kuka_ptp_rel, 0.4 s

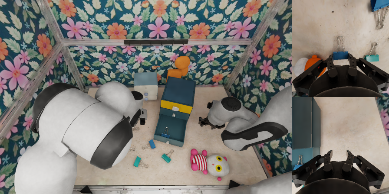R joints -46 -4 -7 -165 -46 172 23, 378 -298 99, 23 -8 -97, -32 -95 0, 51. L joints -22 25 38 -140 -11 153 21, 417 182 32, 0 21 -98, -100 -1 0, 48. Camera -51 77 889, 65 -1 -76, -3 -100 -1

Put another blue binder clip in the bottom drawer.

R: GRIP(50.9)
L: PTP_REL {A1 -5.78, A2 -8.52, A3 7.55, A4 -1.00, A5 8.98, A6 -6.15, A7 -5.28}
L: GRIP(7.9)
